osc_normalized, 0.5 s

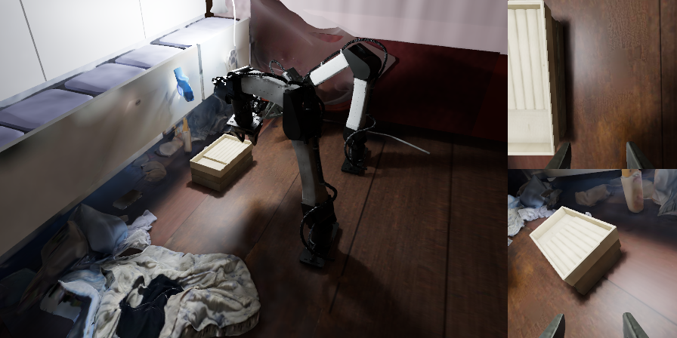R 364 -205 148, 55 74 -39, 63 -67 -40, 45. L 318 64 189, -3 -26 -96, -99 11 0, 43. Camera -162 1102 851, 34 -76 -56, -91 -40 0

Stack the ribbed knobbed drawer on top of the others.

done
